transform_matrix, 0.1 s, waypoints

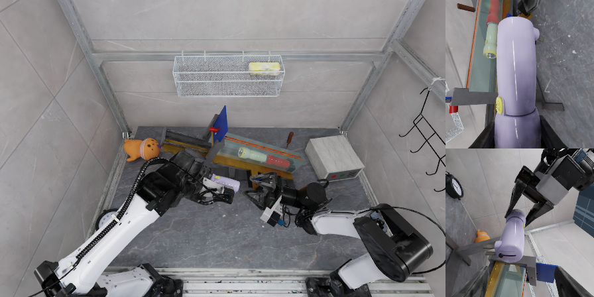R 249 -15 263, 17 97 19, 15 -22 96, 72. L 265 118 282, 59 -34 -74, -68 28 -67, 44. Camera -114 72 896, 63 0 -77, -1 -100 0
right matrix: -0.974 0.148 0.173 0.249 0.138 -0.221 0.965 -0.015 0.181 0.964 0.195 0.263; gripper: 0.072
left matrix: -0.435 -0.684 0.585 0.265 -0.898 0.279 -0.341 0.118 0.070 -0.674 -0.736 0.282; gripper: 0.044

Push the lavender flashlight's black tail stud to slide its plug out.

right matrix: -0.975 0.137 0.172 0.245 0.139 -0.224 0.965 -0.016 0.171 0.965 0.200 0.258; gripper: 0.073
left matrix: -0.437 -0.676 0.593 0.266 -0.897 0.279 -0.343 0.119 0.067 -0.682 -0.728 0.286; gripper: 0.000
